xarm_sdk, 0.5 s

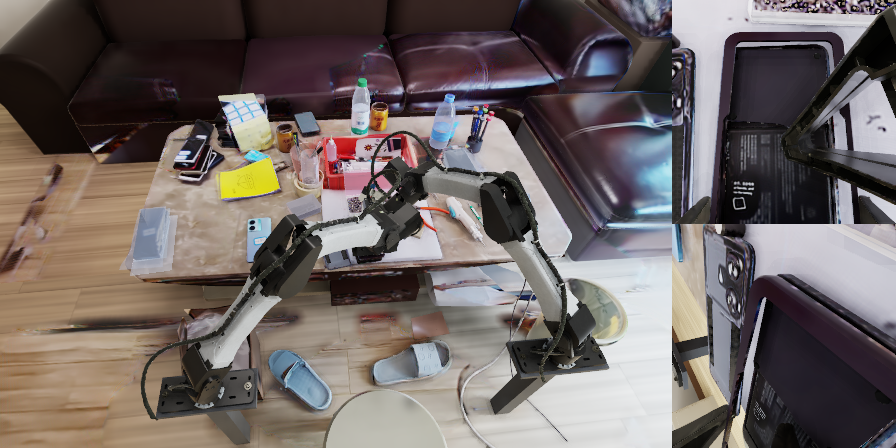R 387 -13 38, -25 72 -65, 30 -58 -76, 0. L 348 -7 46, 60 8 -79, 9 -100 -4, 74. Camera -296 152 901, 64 -7 -76, -10 -99 0
right.set_servo_cartesian([387.0, -13.1, 38.1, -130.7, -4.0, 22.3])
right.set_gripper_position(0)
left.set_servo_cartesian([348.4, -6.9, 46.2, -177.2, -37.5, 3.2])
left.set_gripper_position(677)

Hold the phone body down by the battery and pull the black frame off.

right.set_servo_cartesian([384.0, -40.4, 82.2, -134.4, -1.5, 22.5])
left.set_servo_cartesian([352.4, -9.5, 52.7, -178.5, -39.1, 4.1])
left.set_gripper_position(300)
